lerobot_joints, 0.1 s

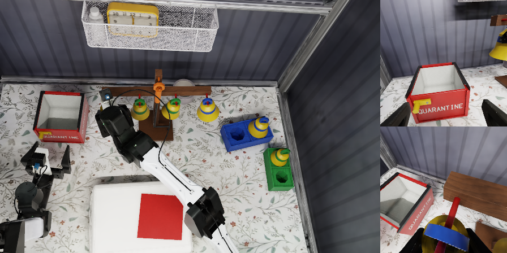R joints 43 138 133 -27 17 9, 520 114 216, 80 34 -50, 39 -92 1, 53. L joints 2 97 22 75 10 6, 415 289 159, 99 -13 0, -13 -99 -7, 92. Camera 2 -2 1205, 42 -13 -90, -6 -99 12
{"right_j1.pos": 42.7, "right_j2.pos": 137.8, "right_j3.pos": 133.4, "right_j4.pos": -26.8, "right_j5.pos": 17.3, "right_j6.pos": 9.3, "right_grip.pos": 57, "left_j1.pos": 1.8, "left_j2.pos": 97.1, "left_j3.pos": 21.9, "left_j4.pos": 74.8, "left_j5.pos": 10.1, "left_j6.pos": 5.5, "left_grip.pos": 100}

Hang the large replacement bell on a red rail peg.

{"right_j1.pos": 42.4, "right_j2.pos": 139.7, "right_j3.pos": 137.7, "right_j4.pos": -28.3, "right_j5.pos": 17.2, "right_j6.pos": 9.1, "right_grip.pos": 12, "left_j1.pos": 1.8, "left_j2.pos": 97.1, "left_j3.pos": 21.9, "left_j4.pos": 74.8, "left_j5.pos": 10.1, "left_j6.pos": 5.5, "left_grip.pos": 100}
